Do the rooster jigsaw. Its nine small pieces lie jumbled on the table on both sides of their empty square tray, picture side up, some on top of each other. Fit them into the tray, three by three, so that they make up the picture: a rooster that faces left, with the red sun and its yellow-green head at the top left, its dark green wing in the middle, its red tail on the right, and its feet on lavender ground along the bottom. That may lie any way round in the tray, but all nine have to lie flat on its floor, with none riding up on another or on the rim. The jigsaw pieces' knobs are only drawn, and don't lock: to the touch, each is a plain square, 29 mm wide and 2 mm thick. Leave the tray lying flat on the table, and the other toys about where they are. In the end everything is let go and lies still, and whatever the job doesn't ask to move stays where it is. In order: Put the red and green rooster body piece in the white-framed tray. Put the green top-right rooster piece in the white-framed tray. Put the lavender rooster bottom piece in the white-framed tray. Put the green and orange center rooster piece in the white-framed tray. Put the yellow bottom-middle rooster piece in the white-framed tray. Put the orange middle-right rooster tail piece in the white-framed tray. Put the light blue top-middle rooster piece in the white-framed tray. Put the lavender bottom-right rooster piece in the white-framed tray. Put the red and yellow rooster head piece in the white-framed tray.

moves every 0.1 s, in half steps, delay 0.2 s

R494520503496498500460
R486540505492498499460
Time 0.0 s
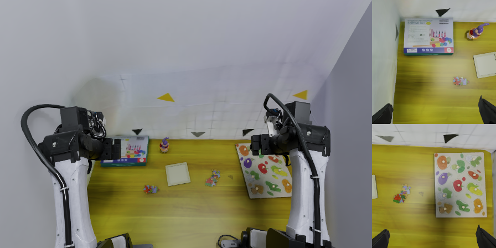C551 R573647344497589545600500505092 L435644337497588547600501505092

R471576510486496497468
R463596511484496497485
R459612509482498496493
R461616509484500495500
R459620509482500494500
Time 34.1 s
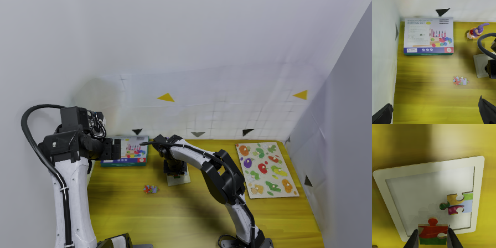C551 R494718348505600501599495509028 L435644337497588546600501505092

R477504482497484508500
R477502482499488506500
R477496486499492506500
R477490488499494506500
R477488490499496506500
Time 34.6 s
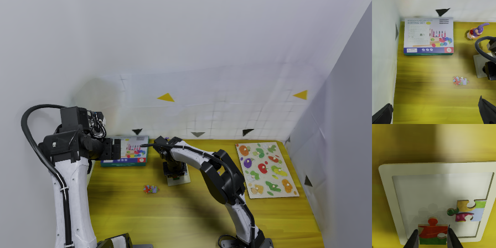C551 R493721348503600500598497518028 L435644337497588546600501505092

R477488490501496506500
R477488490501496506500
R479488490501496506500
R483488492
R488488497
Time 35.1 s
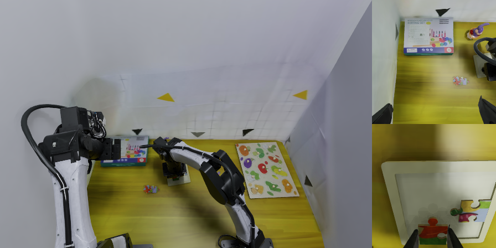C551 R492721347502600500598498520028 L435644337497588546600501505092

R492488501
R494488501
R496488504
R496488504
R498488504
R498488504
R498488504
R498492504
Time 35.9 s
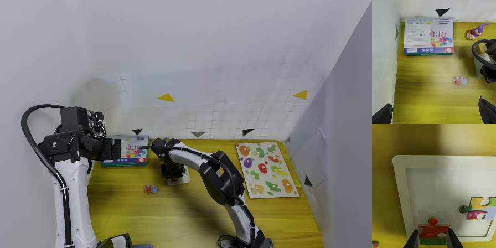C551 R491721346501600499598499521028 L435644337497588546600501505092

R498496502
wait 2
R494504497
R491510493
R491514491
R497518490
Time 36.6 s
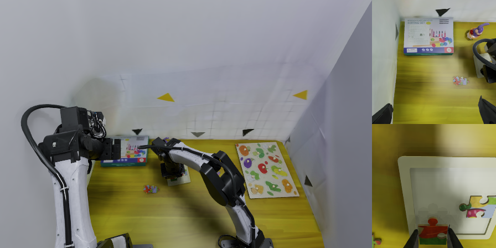C551 R490720346499600500598500521028 L435644337497588546600501505092

R503520490
R509520491494504496500
R511520491495502494500
R511520491495502494500
R511520491495502494500
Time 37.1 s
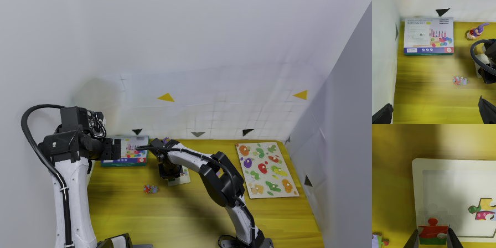C551 R488720346498600502598502522028 L435644337497588546600501505092

R511520491495502494500
R509520491494502496500
R509520493496502496500
R509520493496502496500
R506516495
R504510496
R502506498
hold
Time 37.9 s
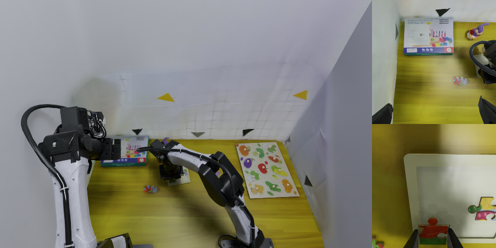C551 R489722345499600500598501521028 L435644337497588546600501505092

hold
hold
R500500502500500500514
R498500502500500500510
hold
hold
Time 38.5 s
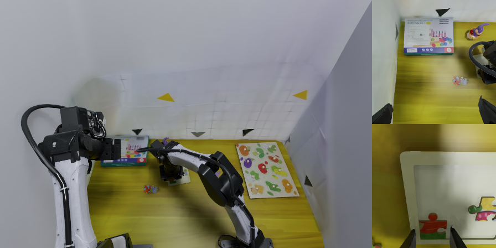C551 R489722344500600500598500520037 L435644337497588546600501505092

R498496502
R498496502
R498496502
R487472513506500504500
R476446524509500511500
R492436527511506511505
R518438524507514509505
R563440519505524506500
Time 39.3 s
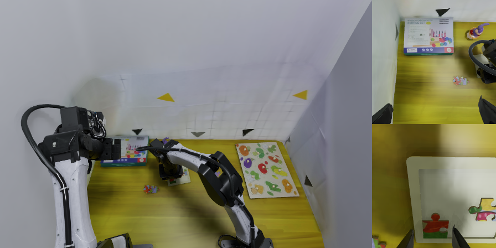C551 R488721346499600501598501520040 L435644337497588546600501505092

R592436526505532508500
R620448526503538506500
R627462523502540504500
R627478517502538504500
R623486519502536504500
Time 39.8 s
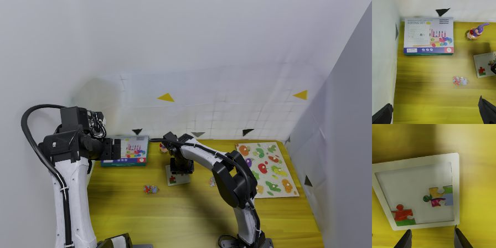C551 R503714348499600501600501504043 L435644337497588546600501505092

R623492519502536504500
R623498519500536504500
R609502515500534502500
R593502512500532502500
R555502509504532502500
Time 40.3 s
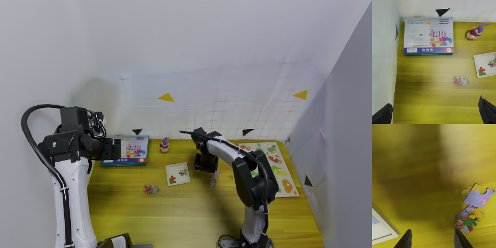C551 R527716351500600498598500479043 L435644337497588546600501505092

R532502507506534503500
R516502503506534503500
R516502503506536501500
R516502503504532500500
R518504504504528500500
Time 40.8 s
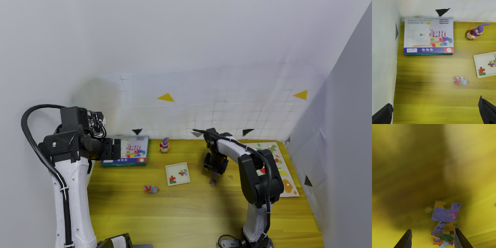C551 R538720353500600497590499457043 L435644337497588546600501505092

R518506504504518500500
R520510502504512500500
R516506499502508500500
R514500497
R512498499
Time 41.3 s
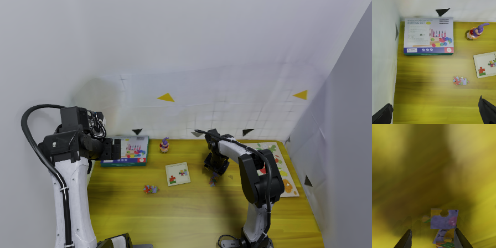C551 R539722353499600499585500447043 L435644337497588546600501505092

R512498499
R512498499
R512498499
R510496501
R506496503
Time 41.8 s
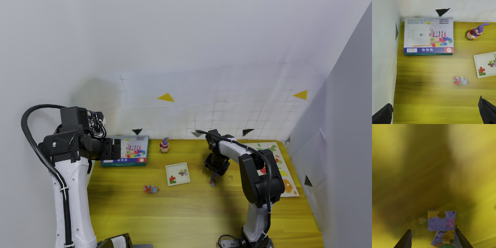C551 R540722353499600499584500446043 L435644337497588546600501505092

R502494502
R500494502
R500494502
R500494502
R500494502
R500494502
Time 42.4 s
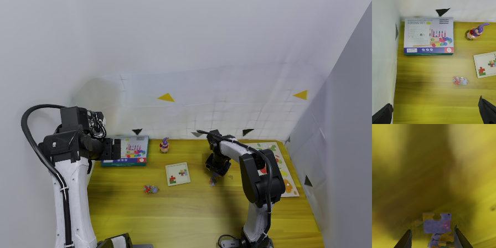C551 R541723353499600498584500445043 L435644337497588546600501505092

hold
hold
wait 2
R506506501
R510512501
R512516501
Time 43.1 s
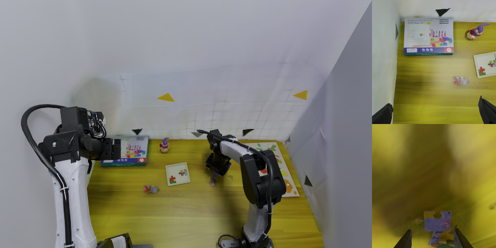C551 R541722353499600500583500445043 L435644337497588546600501505092

R508518499
R504516496
R503514494
R502512496
R502512496
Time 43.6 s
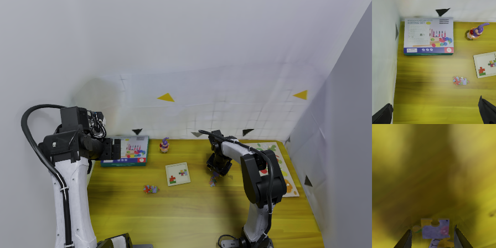C551 R542723354499600501583502444043 L435644337497588546600501505092

R502512496
R502510496
R502510496
R502510496
R502510496
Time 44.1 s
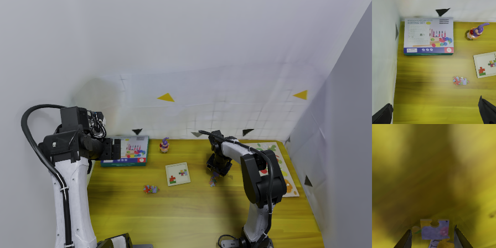C551 R542724354499600501583502444043 L435644337497588546600501505092

R500506498
hold
hold
R500504498
hold
R500504498
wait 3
R500504498
R500504498
R500504498500500500481
R500504498500500500481
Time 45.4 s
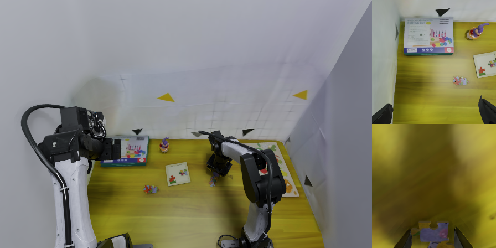C551 R542724353499600500583501445043 L435644337497588546600501505092

R500504498498500500491
R500504498
R500504498
hold
R500504498498500500506
R500504498
R495482516506500503500
R491460533512500503500
R483456531512456501500
R475456530512410501500
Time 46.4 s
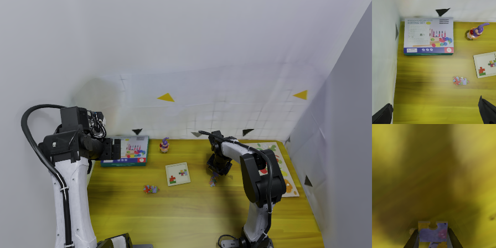C551 R542724354499600501583501445028 L435644337497588546600501505092

R463458515508382499500
R451458508508372499500
R437456507510378499500
R435456506510386501500
R435454510510398501500
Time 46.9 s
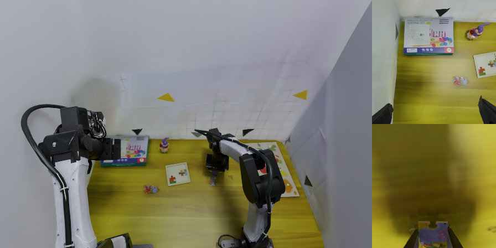C551 R539721355499600500600501495028 L435644337497588546600501505092

R435454512510406501500
R433458514508414501500
R432466516508420501500
R434470520508424503500
R434470522508428503500
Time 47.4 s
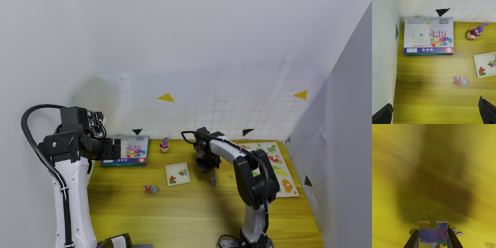C551 R528717354500600499585501553028 L435644337497588546600501505092

R434470526508430503500
R431472528508432503500
R431474530508434503500
R431476532506436503500
R431478536506438503500
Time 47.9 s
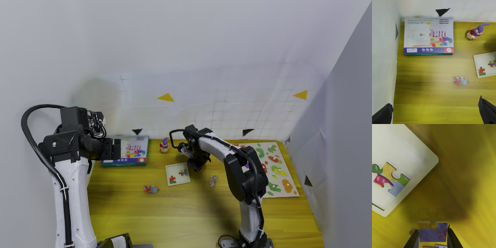C551 R517716358500600499555501584028 L435644337497588546600501505092

R428480538504440502500
R435478535504442502500
R441478531504442502500
R454482518506444504500
R465486509507444507500
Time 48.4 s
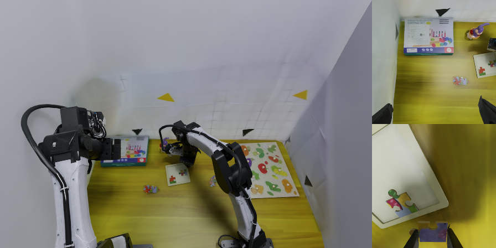C551 R507717364502600496522503598028 L435644337497588546600501505092

R472490500507448507500
R474494496506452504500
R479498488504460502500
R479500488504466502500
R481500488506476504500
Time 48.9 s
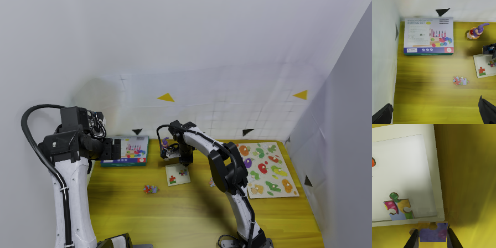C551 R504719365502600497492503600028 L435644337497588546600501505092

R481500488506486504500
R485490489504492504500
R483480492504494504500
R482476496506496504500
R482476496506496504500
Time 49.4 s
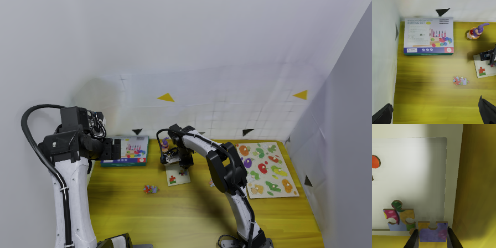C551 R503723363503600497482503598028 L435644337497588546600501505092

R482476498506496504500
R482476498506496504500
R484476499506496504500
R488476501506498504500
R494476503506500504500
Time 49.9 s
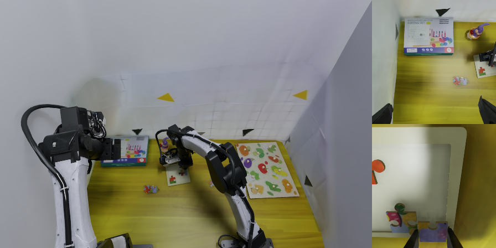C551 R502723363503600498480503598028 L435644337497588546600501505092

R496480506
R498490502
hold
hold
hold
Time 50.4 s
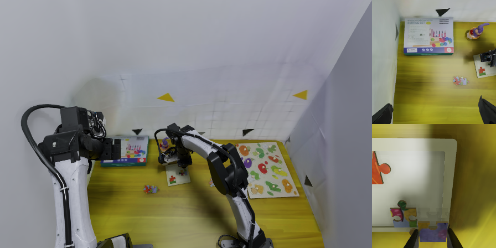C551 R501720363501600500480500598028 L435644337497588546600501505092

R498508496
R495514494
R495516494
R495516492
R499514494
R500512496
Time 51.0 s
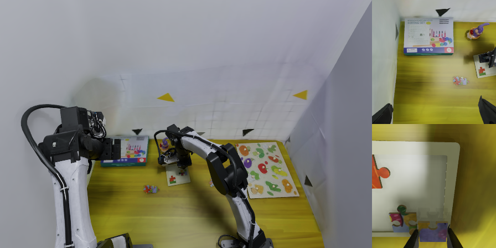C551 R500721363500600501479499598028 L435644337497588546600501505092

R500510498
R500508498
R500508496
R500508496
R500508496
R500508498
R500508498
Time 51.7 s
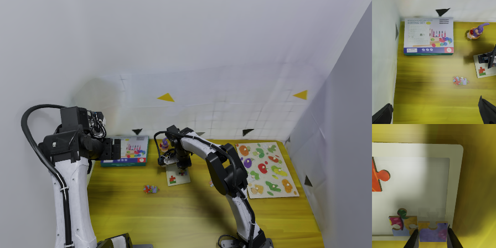C551 R500722362500600501479499598028 L435644337497588546600501505092

R500508498
R500508498
R500508498
R500506498
R500506498
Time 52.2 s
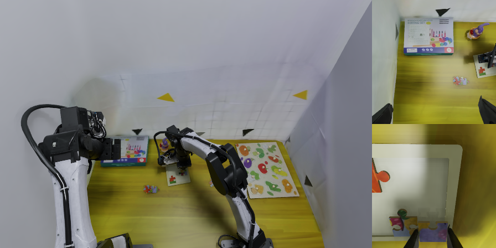C551 R500722362500600501480499598028 L435644337497588546600501505092

R502506498
R500506498
R500506498
R500506498
R502506500
R502504500
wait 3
R496488506502498502500
R491474513506498504500
R495476508502498502500
R498478504500498500500
R496480506
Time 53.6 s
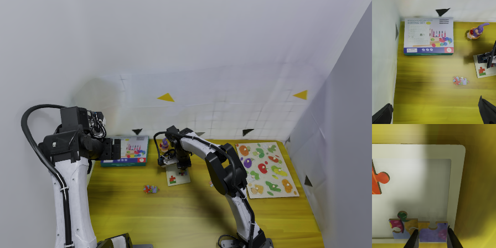C551 R500723362501600500480500598028 L435644337497588546600501505092

R493482509
R493488509
R493494509
R495498508
R498502504
R498502502
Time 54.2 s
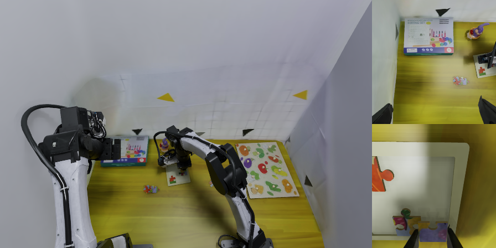C551 R500722362501600499480501598028 L435644337497588546600501505092

R500504500
hold
hold
hold
hold
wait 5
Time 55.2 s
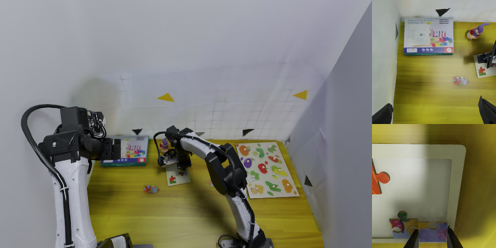C551 R500723362501600500479500598028 L435644337497588546600501505092

hold
R496486506502500502500
R491474511506500504500
R495476508502500502500
R498480502500500500500
R496478506
R493480509
R493486511
R493490509
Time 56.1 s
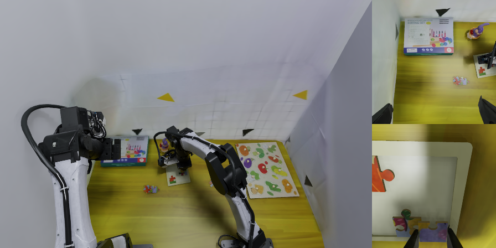C551 R501722361502600499479501598028 L435644337497588546600501505092

R493494509
R496498506
R497500506
R500502502
hold
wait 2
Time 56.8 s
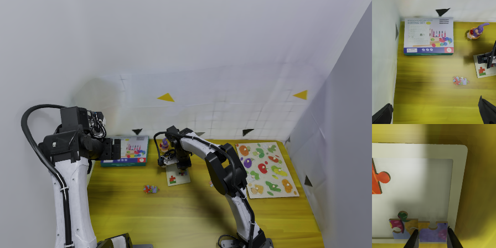C551 R500723362501600500479500598028 L435644337497588546600501505092

hold
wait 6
R500498500500500500514
R500498500500500500510
hold
hold
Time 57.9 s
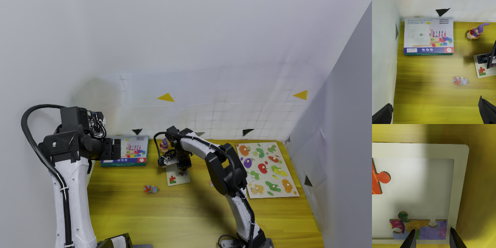C551 R500723362501600500479500598037 L435644337497588546600501505092

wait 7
R491472513506500504500
R482446527511500509500
R496430518513508509500
R514422503511514507500
R550422474510526503500
R578426456510536501500
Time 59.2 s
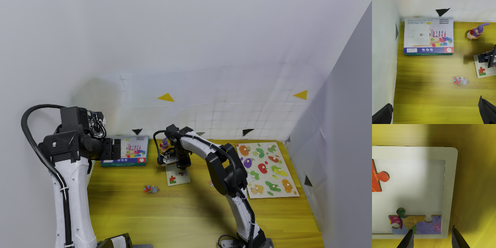C551 R499720363500600502479498598038 L435644337497588546600501505092

R603446449508542499500
R613462447510546499500
R613484447508546497500
R613498443506546495500
R598512452507546493500
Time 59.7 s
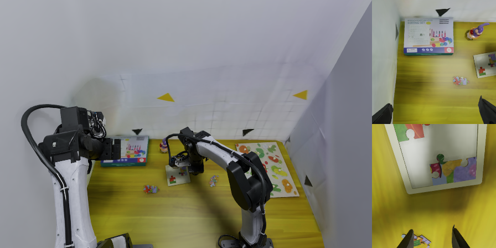C551 R517711350501600502498498600038 L435644337497588546600501505092

R586520459507546493500
R556520483510544495500
R536520499512546495500
R521512510514544495500
R519508510512544495500
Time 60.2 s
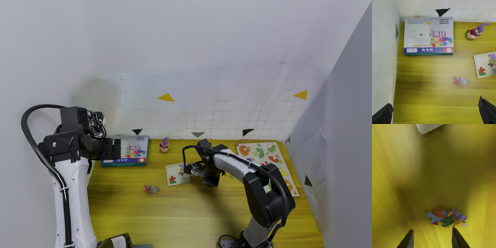C551 R533717340505600502524497597038 L435644337497588546600501505092

R519508510512536495500
R519508510510530497500
R520510506508522497500
R517510508508516499500
R516506505506512497500
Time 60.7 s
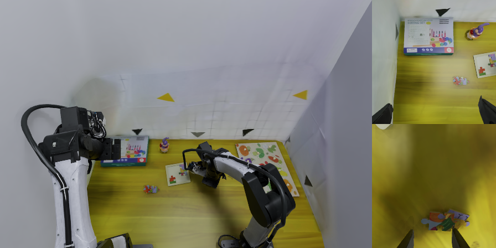C551 R535720341507600506542492591038 L435644337497588546600501505092

R514500505504508496500
R511496507504508496500
R511496507504506498500
R511496507504506498500
R511496507504506498500
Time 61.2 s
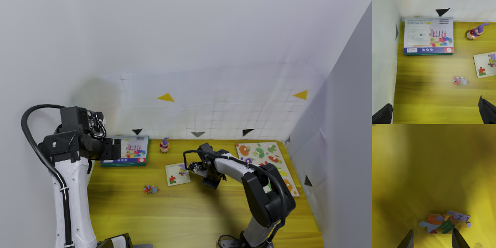C551 R536721341508599507544491589038 L435644337497588546600501505092

R508498505504506498500
R506498504
R504496502
R502496502
R500496502
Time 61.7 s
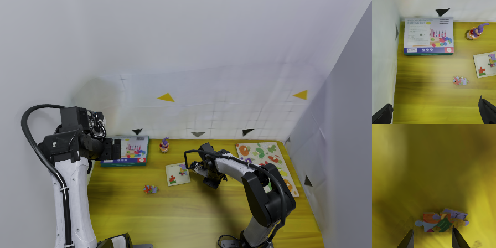C551 R537721342509599507546489588038 L435644337497588546600501505092

R498496502
R498496502
hold
hold
hold
